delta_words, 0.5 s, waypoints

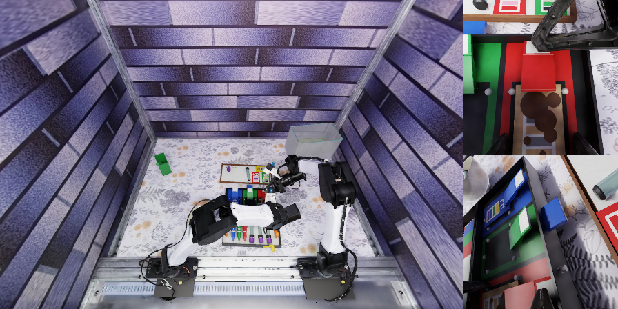R 179 841 477, -81 55 -17, 23 58 78, 0. L 169 846 383, 3 75 66, 100 0 -4, 56. Camera 886, 0 76 65, 100 0 0

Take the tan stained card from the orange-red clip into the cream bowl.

R right 1 down 11 near 2 ccw 1 tipright 1 open 1 L left 1 down 1 away 2 tipaway 0 open 1
